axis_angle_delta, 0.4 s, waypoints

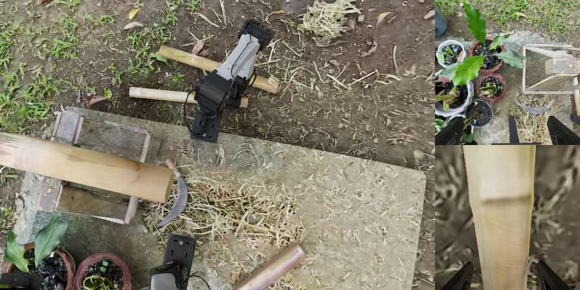R -53 -430 47, 10 6 -99, 9 -99 -5, 70. L 277 288 805, 47 -1 -88, -1 -100 0, 95. Camera -75 3 1472, 3 -15 -99, -98 -20 0

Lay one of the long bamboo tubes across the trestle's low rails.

right position: 0.0 0.2 -1.6; rotation: 0.21 -0.23 0.95 0.8; gripper: 7.0
left position: 0.0 0.0 0.0
